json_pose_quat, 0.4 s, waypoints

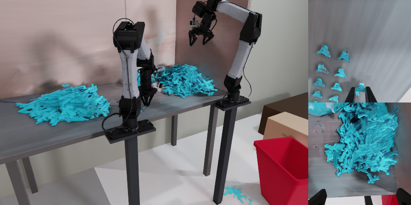R 272 -258 312, 44 -1 -90, -1 -100 0, 95. L 181 137 37, 2 -3 -100, -95 -32 -1, 15. Camera -767 620 505, 80 -45 -40, -49 -87 0
{"right": {"position": [0.272, -0.258, 0.312], "rotation": [0.001, 0.974, -0.007, 0.227], "gripper": 0.095}, "left": {"position": [0.181, 0.137, 0.037], "rotation": [0.005, 0.814, -0.581, 0.018], "gripper": 0.015}}

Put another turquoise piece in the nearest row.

{"left": {"position": [0.184, 0.141, 0.025], "rotation": [0.002, 0.757, -0.653, 0.020], "gripper": 0.013}}
